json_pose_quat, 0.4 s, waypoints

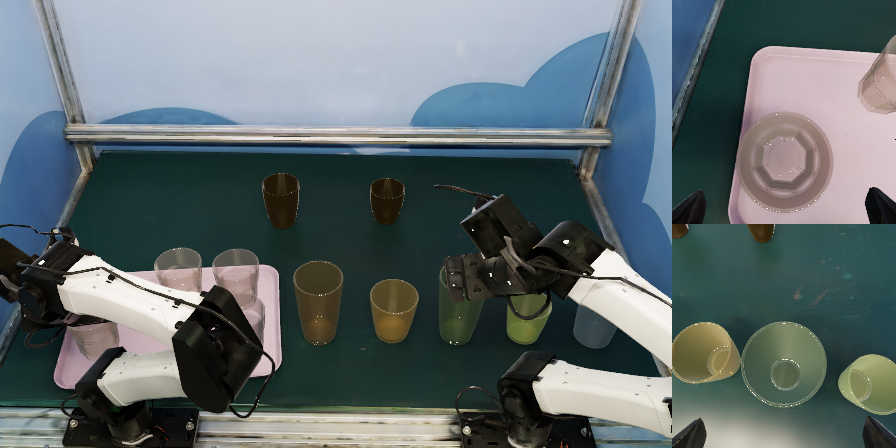R 159 -234 198, 67 12 -73, 18 -98 0, 97. L 140 398 141, 65 11 -75, 18 -98 1, 97. Camera -622 -20 963, 76 1 -65, 2 -100 0
{"right": {"position": [0.159, -0.234, 0.198], "rotation": [0.033, -0.926, -0.083, -0.367], "gripper": 0.097}, "left": {"position": [0.140, 0.398, 0.141], "rotation": [0.028, -0.931, -0.087, -0.354], "gripper": 0.097}}

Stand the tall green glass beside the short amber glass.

{"done": true}
